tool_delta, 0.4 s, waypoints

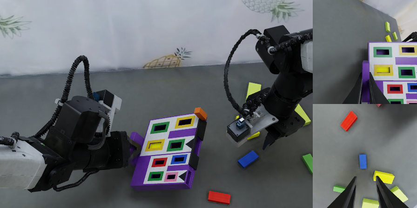R 211 750 450, -20 97 -14, -56 0 83, 41. L -47 750 423, 61 66 43, 78 -58 -23, 12. Camera 808, 0 81 58, 100 0 0

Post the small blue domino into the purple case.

R507492512502507499501 L500500500499499500488
